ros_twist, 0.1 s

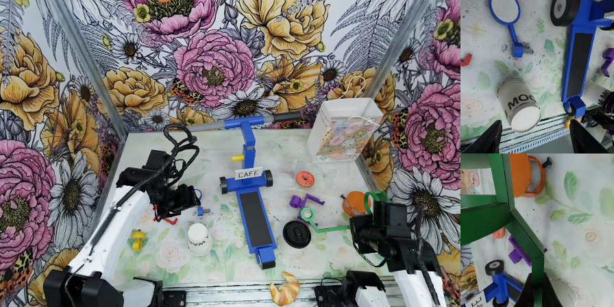R 170 -325 150, 57 -7 -82, -82 -11 -56, 9. L 236 195 180, 15 -41 -90, 14 -89 43, 72. Camera -109 72 860, 64 -2 -77, -3 -100 0

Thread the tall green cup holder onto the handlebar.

right_twist: {linear: {x: 0.087, y: 0.090, z: 0.047}, angular: {x: -0.02, y: -0.37, z: 0.30}}
right_gripper: {position: 0.000}
left_twist: {linear: {x: 0.021, y: -0.131, z: 0.066}, angular: {x: -0.29, y: 0.01, z: 0.12}}
left_gripper: {position: 0.073}
